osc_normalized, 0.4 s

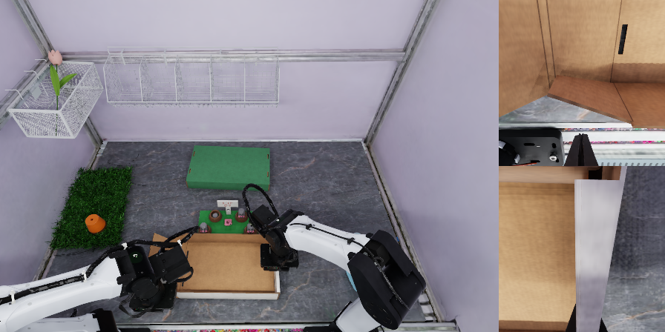R 186 -139 30, -2 2 -100, -2 -100 -2, 8. L 81 173 58, -1 2 -100, -2 -100 -2, 0. Camera -128 -54 864, 65 -1 -76, -1 -100 0

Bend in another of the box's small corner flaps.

[0.000, 0.000, -0.001, 0.000, 0.000, 0.000, 1.00, 0.250, -0.002, -0.012, 0.005, 0.002, 0.001, 1.00]
